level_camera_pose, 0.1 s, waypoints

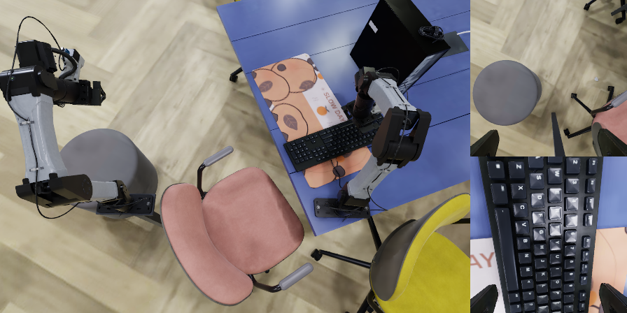R 470 904 481, 22 97 -11, 34 -18 -92, 92. L -448 675 463, 1 88 47, 100 0 -3, 92. Camera 978, 0 93 36, 100 0 0
R617726370522597489534482408092 L388669366501588547600500497092

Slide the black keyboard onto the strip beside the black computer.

R601727359504600508537506407092 L388669366501588548600500497092
